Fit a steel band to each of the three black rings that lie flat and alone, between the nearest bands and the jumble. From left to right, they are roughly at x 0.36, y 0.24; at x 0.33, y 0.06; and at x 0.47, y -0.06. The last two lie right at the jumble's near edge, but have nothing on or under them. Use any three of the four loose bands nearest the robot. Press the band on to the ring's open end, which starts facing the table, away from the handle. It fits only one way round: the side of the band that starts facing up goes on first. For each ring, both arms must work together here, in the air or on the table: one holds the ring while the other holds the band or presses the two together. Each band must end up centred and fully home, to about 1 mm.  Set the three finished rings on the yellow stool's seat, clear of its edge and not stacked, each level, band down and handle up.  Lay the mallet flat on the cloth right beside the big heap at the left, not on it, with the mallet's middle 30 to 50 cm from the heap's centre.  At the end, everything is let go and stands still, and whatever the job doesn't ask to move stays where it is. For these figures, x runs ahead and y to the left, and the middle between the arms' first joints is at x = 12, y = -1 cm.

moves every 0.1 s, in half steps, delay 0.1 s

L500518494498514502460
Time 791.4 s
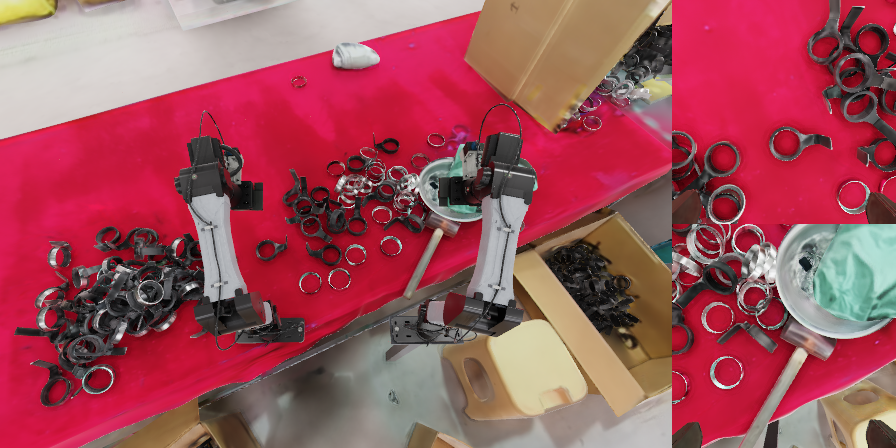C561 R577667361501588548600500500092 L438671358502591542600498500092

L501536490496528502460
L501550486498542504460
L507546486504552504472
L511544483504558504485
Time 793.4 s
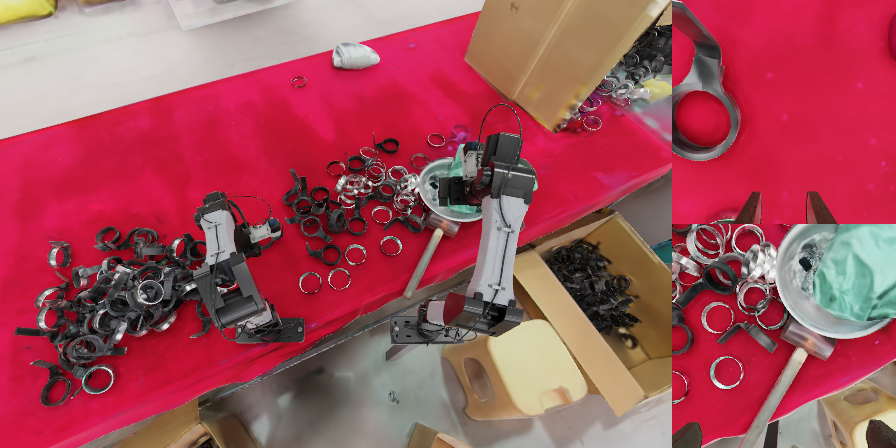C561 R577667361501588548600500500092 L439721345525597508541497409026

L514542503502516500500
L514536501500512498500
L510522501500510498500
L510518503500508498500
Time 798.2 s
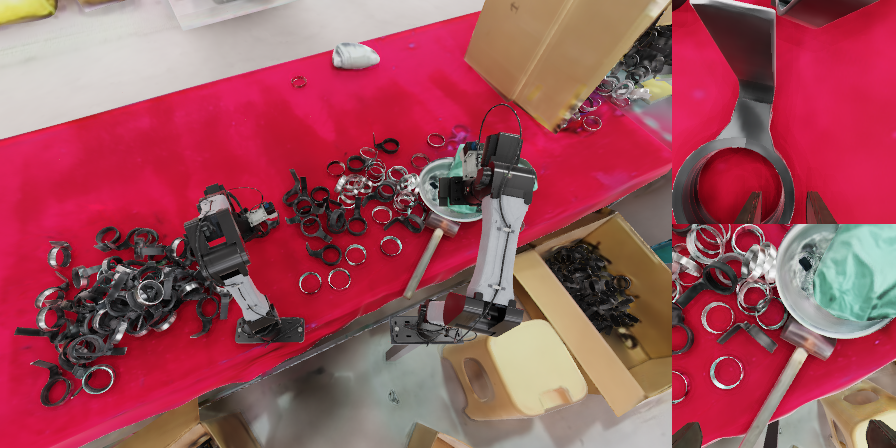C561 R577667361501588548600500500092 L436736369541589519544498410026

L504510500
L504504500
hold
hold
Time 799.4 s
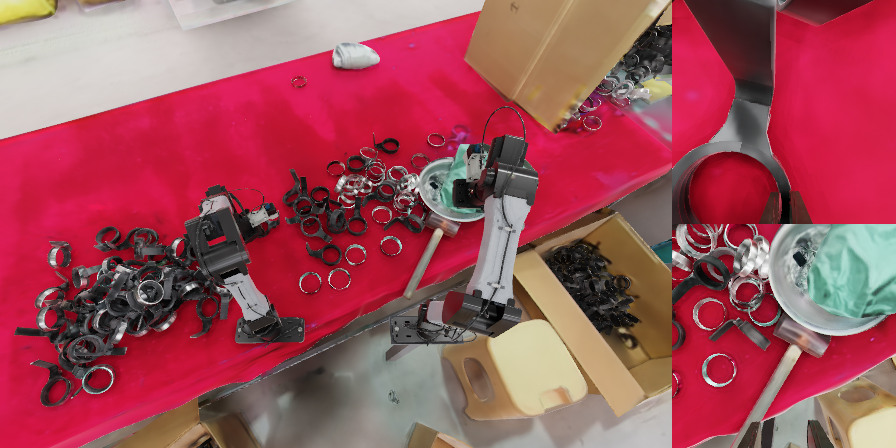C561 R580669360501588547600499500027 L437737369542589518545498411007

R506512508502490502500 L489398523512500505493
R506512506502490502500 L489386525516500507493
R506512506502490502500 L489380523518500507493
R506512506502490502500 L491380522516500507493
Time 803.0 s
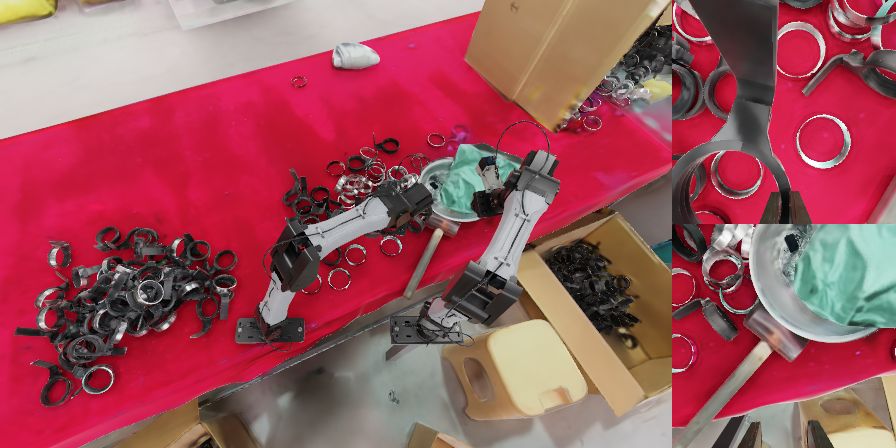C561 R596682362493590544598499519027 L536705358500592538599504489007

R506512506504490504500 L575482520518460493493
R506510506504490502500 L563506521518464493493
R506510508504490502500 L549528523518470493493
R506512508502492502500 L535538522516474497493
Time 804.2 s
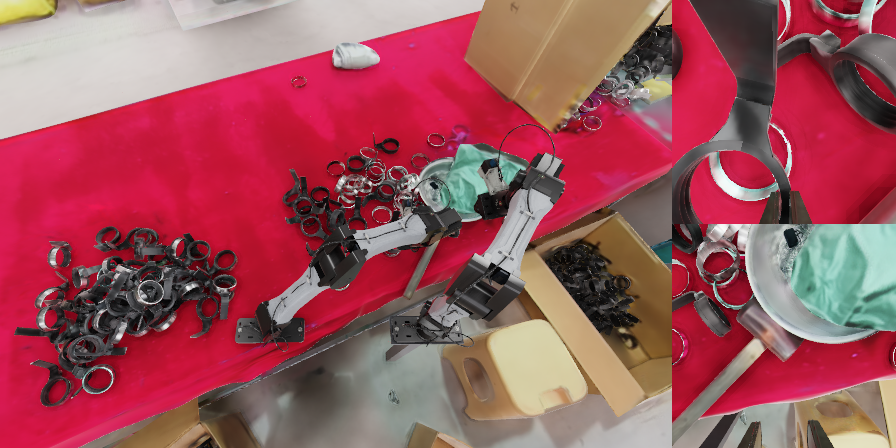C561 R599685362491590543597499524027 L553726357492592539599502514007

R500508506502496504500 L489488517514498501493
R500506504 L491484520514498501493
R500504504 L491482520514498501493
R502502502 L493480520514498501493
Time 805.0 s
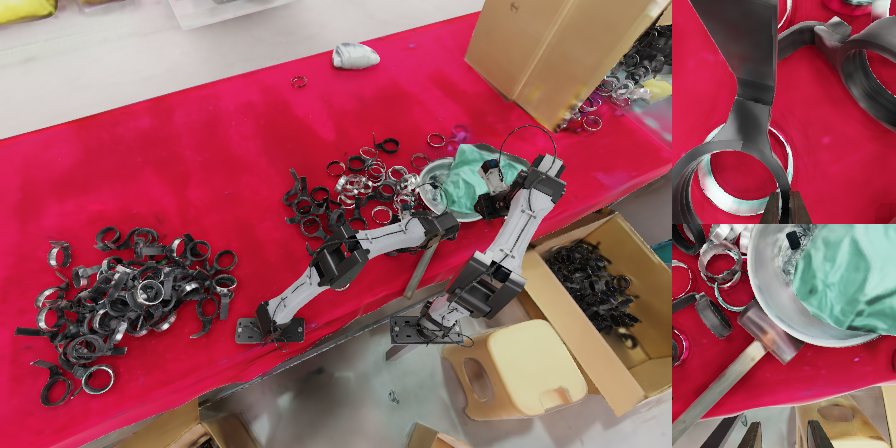C561 R599686363488589544597500525027 L553731357492592539599503514007

L493466520514498501493
L493468520514498501493
L495468518512498499493
L495470514510498499493
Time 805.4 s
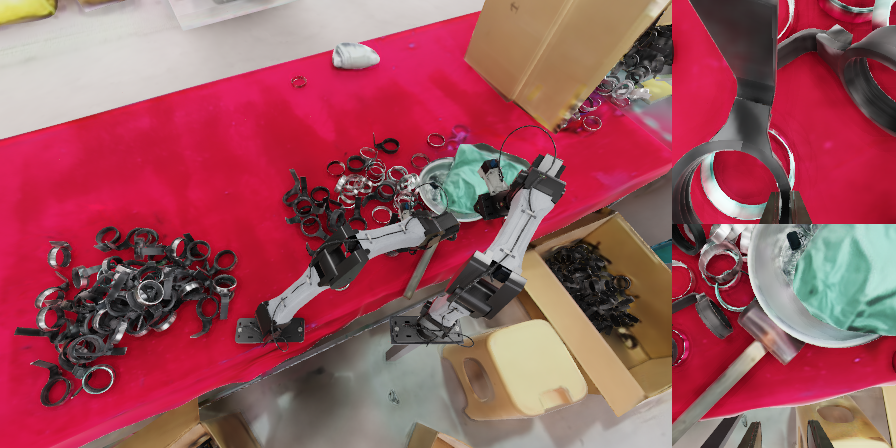C561 R599686363488589544597500525027 L552731358491591542599503514007

L497474510506498498493
L500480506
L502490504
L504494502
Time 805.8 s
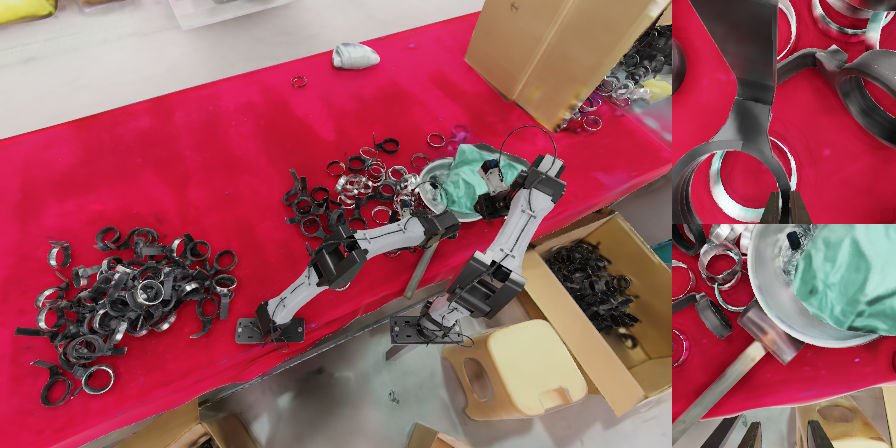C561 R599686363488589544597500525027 L552728359491589545599503514007

L506494502
L504494502
L504496500
hold
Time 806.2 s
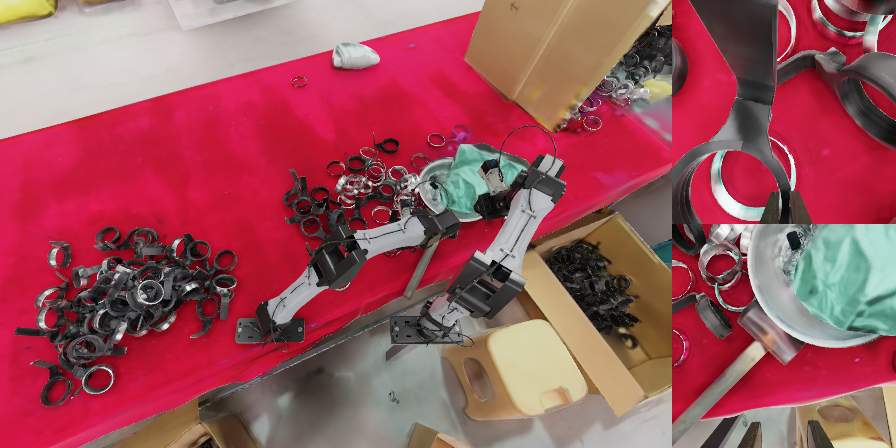C561 R599686363488589544597500525027 L552727359491589545599503515007

hold
hold
L504514498500500496493
L508528496
L504538496498502496493
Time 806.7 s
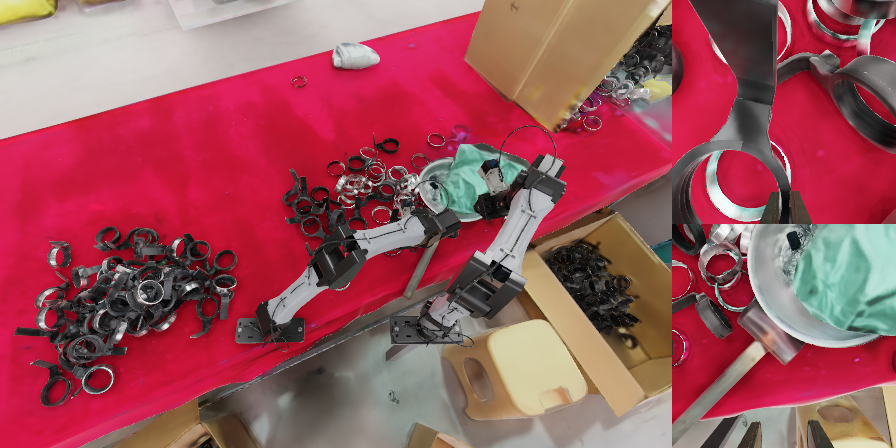C561 R599686363488589544597500525027 L553727360493589546599500515007

L492548492
L487542489496502506493
L489536487496502506493
L489536489496502504493
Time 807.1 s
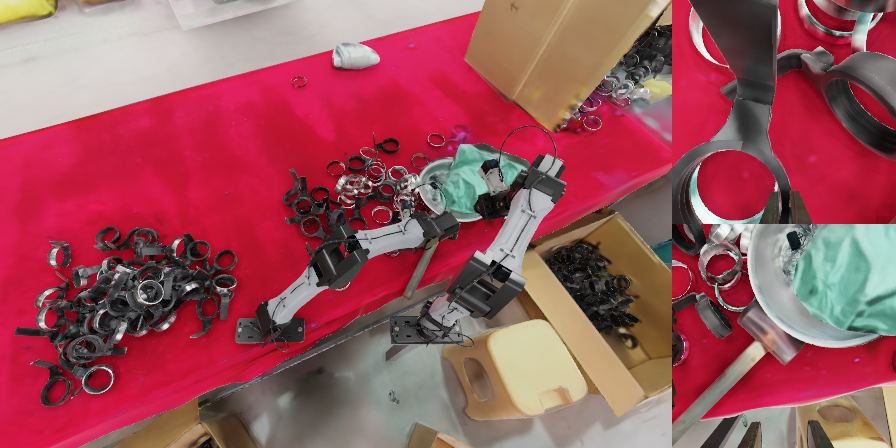C561 R599686363488589544597500525027 L554731360495588547599497515007

L489538489496502504493
L487540489496502506493
L489536489496502506493
L489538489496502506493
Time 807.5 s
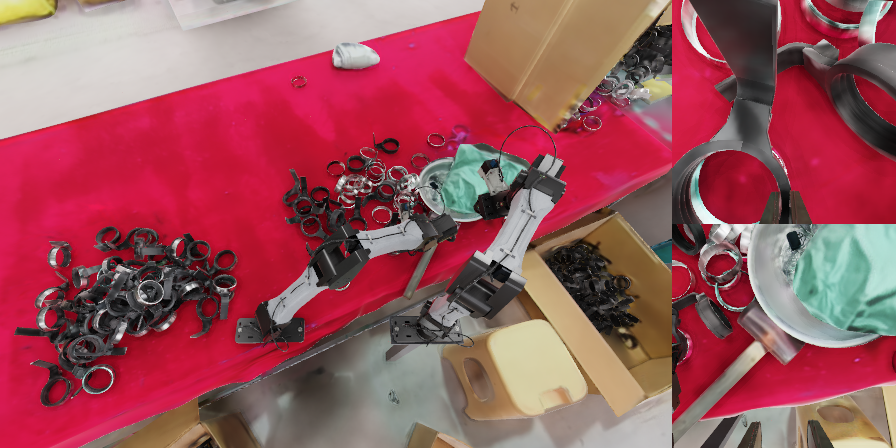C561 R599686363488589544597500525027 L554733360496588547599497515007

L489538489496502506493
L489536489494502506493
L487532489494502508493
L487532489494502508527
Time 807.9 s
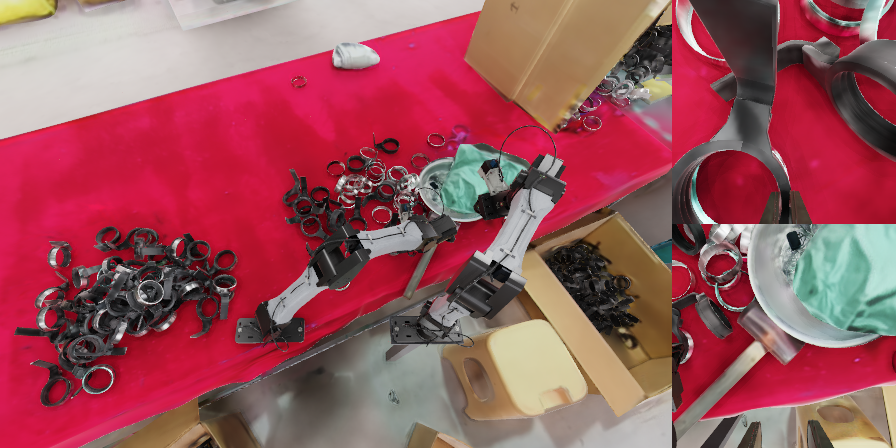C561 R599686363488589544597500525027 L555734360496588547599496515007

L489530489496502506527
L489530489496502506518
L489526489496502506500
L494518494
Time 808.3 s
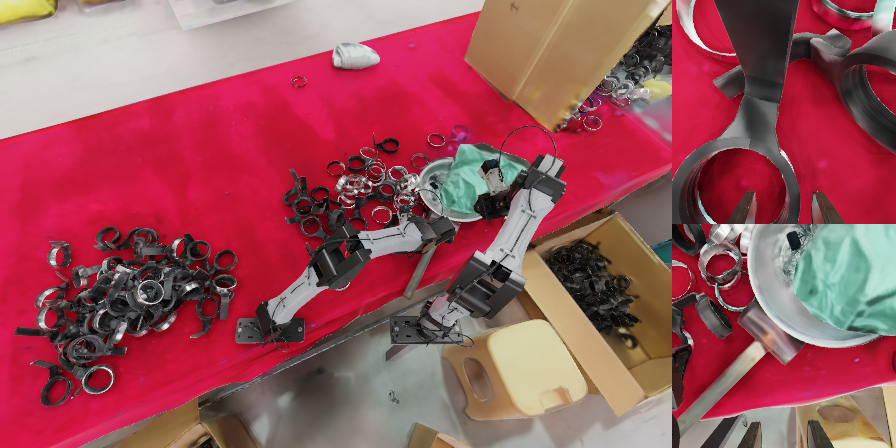C561 R599686363488589544597500525027 L553736360495588546599498515032

L498512496
L500508496
L498508496
L500506498
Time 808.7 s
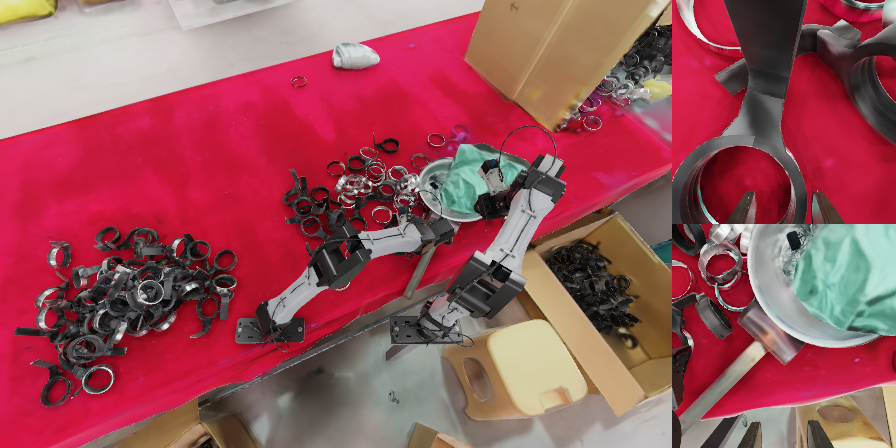C561 R599686363488589544597500525027 L553737359494589546599498515032

L500504498
L502504498
L500504498
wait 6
L512484507502500496511
L523464511505500490511
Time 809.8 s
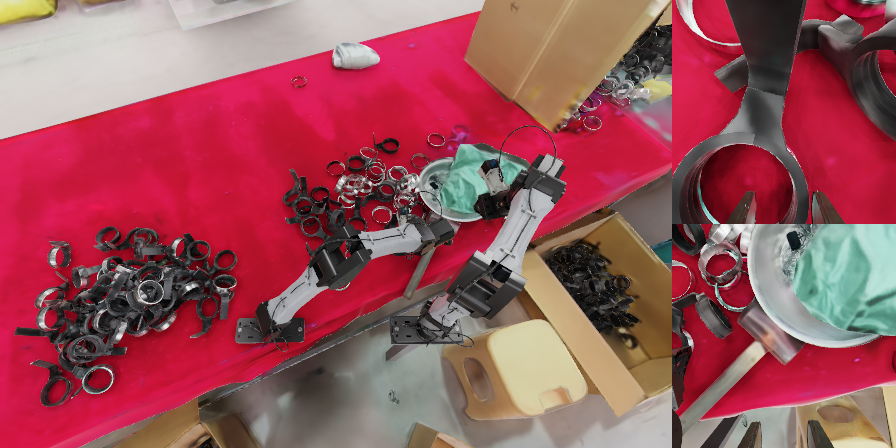C561 R599686363488589544597500525027 L553738359494589545599499515035

L523434511505500490505
L520408509502500492500
L518402509502500492500
L514408509502514494460
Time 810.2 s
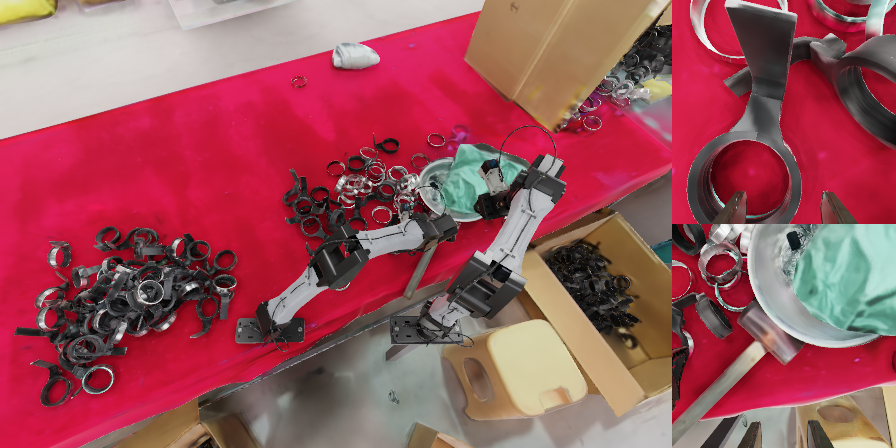C561 R599686363488589544597500525027 L553731359494589545599500514042

L504418504500528498460
L494432502498542502482
L490432501498548502500
L484442501498552504500
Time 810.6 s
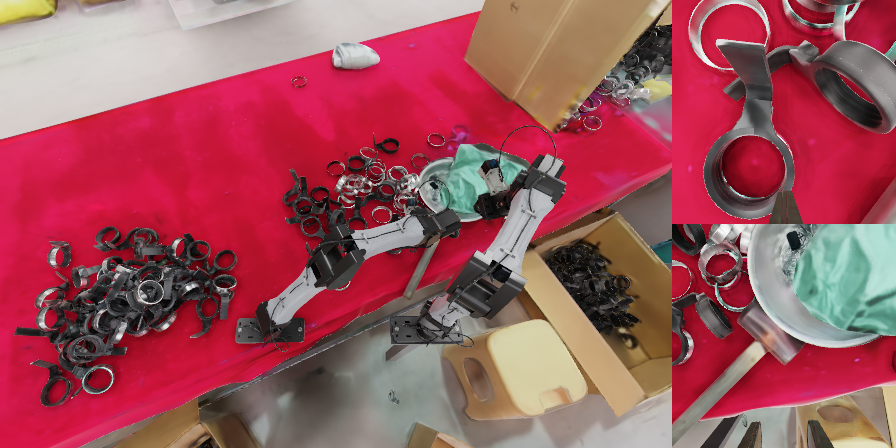C561 R599686363488589544597500525027 L554725358498590544600502500000

L480456503498552508500
L476464503499554510500
L478464501499554510500
L480462501502554508500
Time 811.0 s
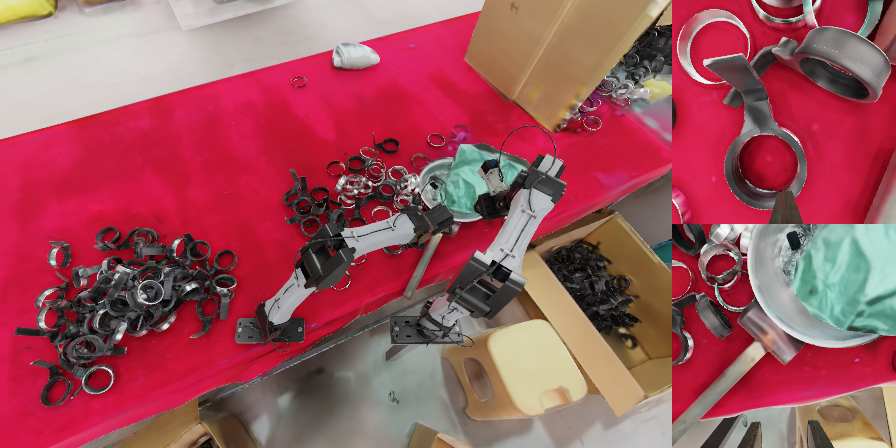C561 R599686363488589544597500525027 L551723357504591541596508474000

L482460503502554506500
L480460503504556506500
L480460501506556504500
L480460501506556504500
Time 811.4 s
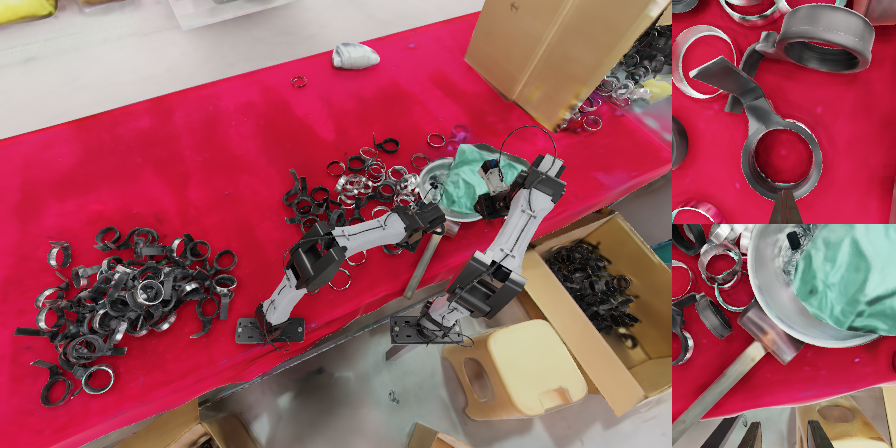C561 R599686363488589544597500525027 L548722356510592539585513449000

L480462499508556504500
L482464501508556504500
L482464499510556505500
L484464499510556505500
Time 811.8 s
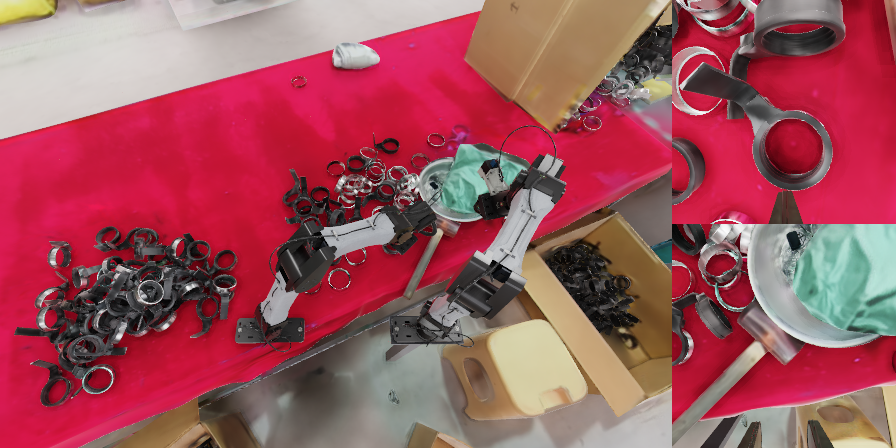C561 R599686363488589544597500525027 L545721356516592537566517427000

L484464499512556503500
L484464499514556501500
L482464499514554503500
L482464499514554503500
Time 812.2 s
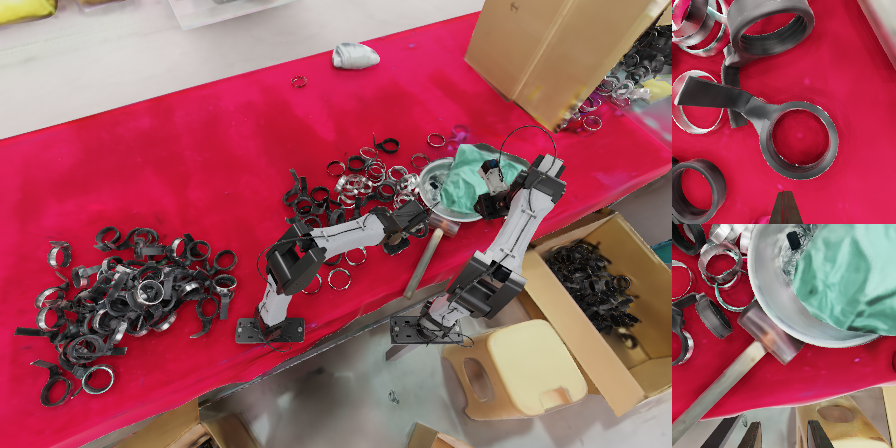C561 R599686363488589544597500525027 L543720355523591536543524413000

L486464499516554501500
R480512499500496500500 L486466499516556501500
R462526496 L486466497518556501500
R442534489500494500500 L486468497518554501500
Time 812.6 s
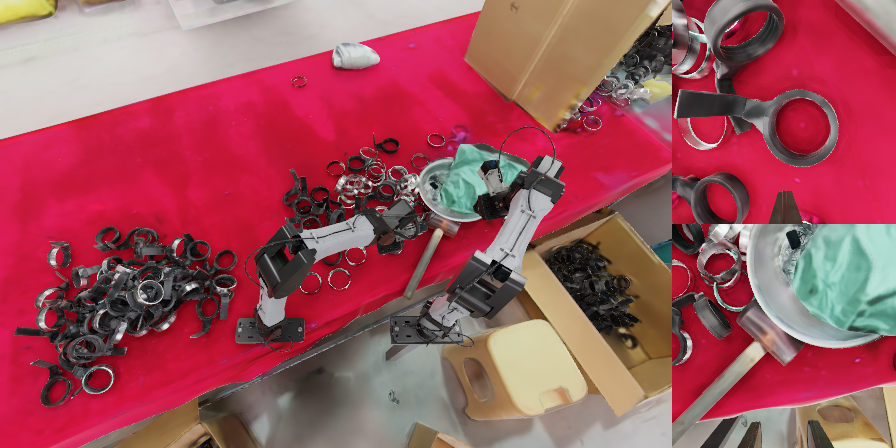C561 R599688363488589543597501526027 L540719355529589535518531407000

R428528488504492498500 L486468495520554501500
R427526488504494496500 L486468495520554499500
R429530486502494498500 L486468495520554499500
R431534486 L486466497522554499500
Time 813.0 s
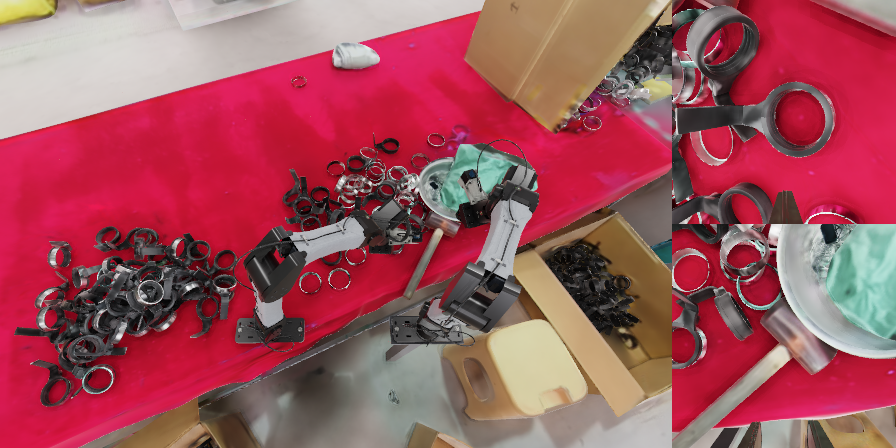C561 R588696362485589543595501531027 L538718354535587534492539408000

R433534487500498498500 L488468495522554499500
R433534487502498498500 L488468495524554499500
R435534487502498498500 L488470493524554499500
R435536487500498498500 L488470493526554499500
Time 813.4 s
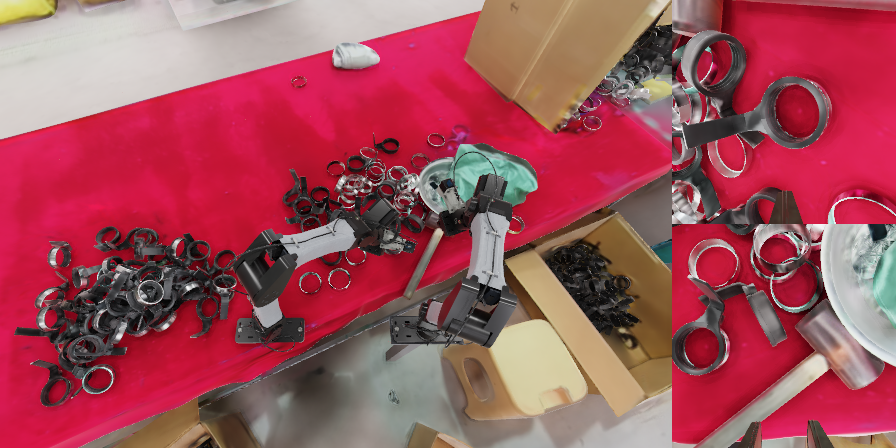C561 R576704360483589542593501536027 L535717353542585532467547418000

R437536487500498498500 L488470493526552497500
R440540489 L488470493526552497500
R444544491500500498500 L488470493526552497500
R450550495 L490470494528552497500
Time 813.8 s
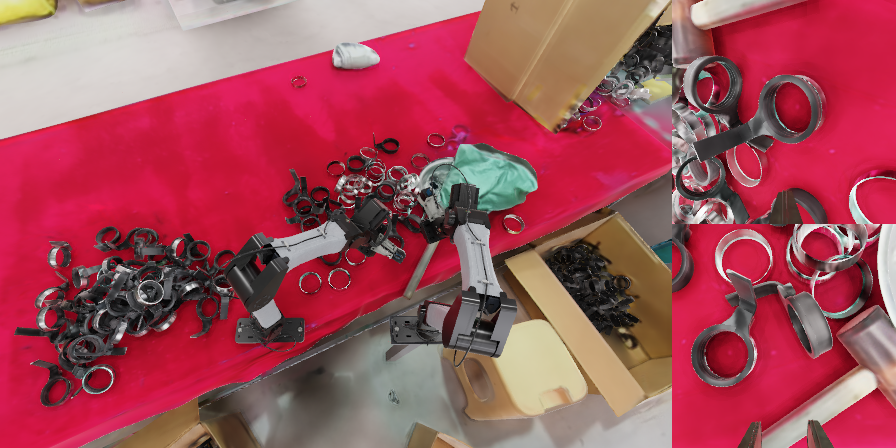C561 R565712359481589541592500540027 L533716353548582531448555435000

R458552498500502498500 L492472494528550497500
R474536497 L494474494520538497500
R482534497 L502490496516530495500
R488532503 L508502500514524493500
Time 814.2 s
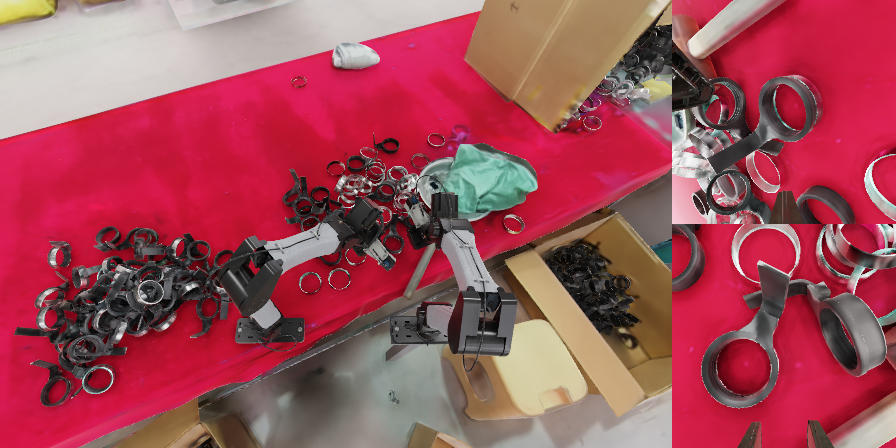C561 R558720359481589542591500541027 L532716352553579529434561455000

R486536503 L508512500510520495500
R488534501 L506514502506518496500
R492520500 L504512502502512498500
R496516500 L502516502498508500500
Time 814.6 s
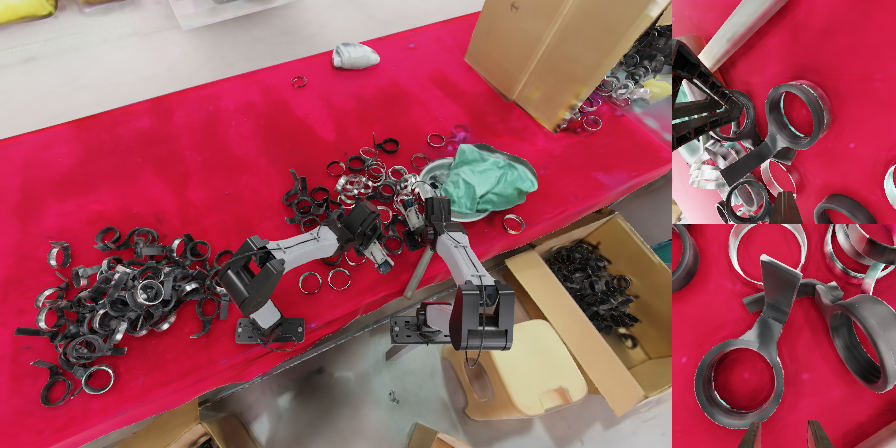C561 R556726360481589542591500540027 L533718352558576529431565467000

R496514504 L504514502
R496518504 L506514502
R494518502 L506516502
R496518502 L504516502
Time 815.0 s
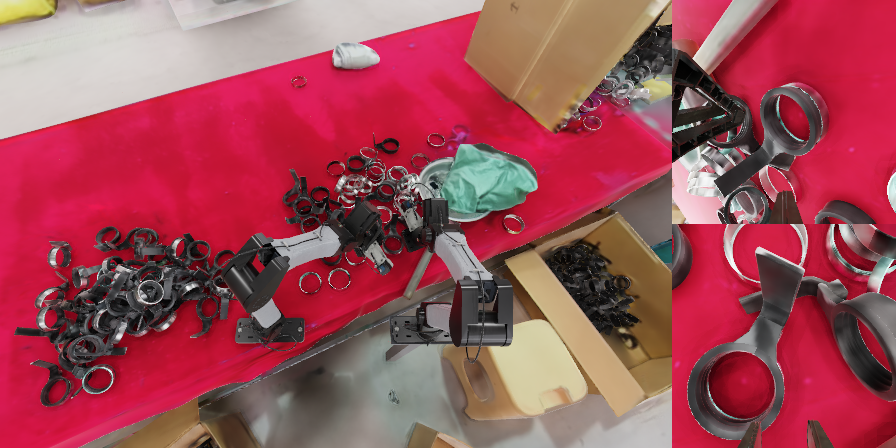C561 R556728361482589542592500540027 L534720353558576529430564469000

R494516502 L504516500
R496512500 L504510500
R496506500 L502506500
hold
